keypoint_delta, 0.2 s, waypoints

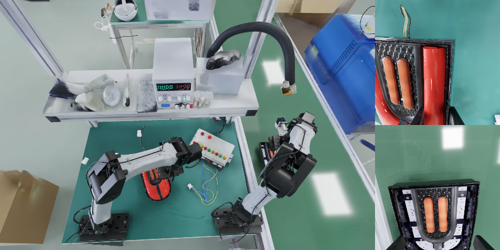R 432 845 409, 3 98 19, 100 -3 -2, 73. L -87 853 283, -31 95 3, 90 28 34, 27. Camera 945, 1 85 53, 100 -1 0

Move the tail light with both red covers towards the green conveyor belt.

R500500500496500500505500500 L500506497461488485512501503
